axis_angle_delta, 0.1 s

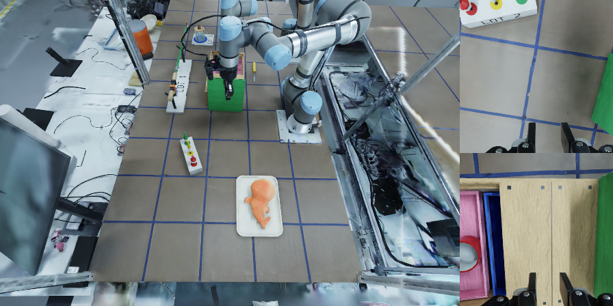R 464 93 241, 2 16 -99, 4 99 16, 23. L 449 449 337, 1 0 -100, 18 -98 0, 28. Camera 455 1131 1014, -2 -48 -87, -100 -1 3

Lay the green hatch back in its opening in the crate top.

right position: -0.8 8.9 1.5; rotation: 0.98 0.16 0.10 5.0; gripper: 2.4
left position: 0.0 0.0 0.0; gripper: 2.8
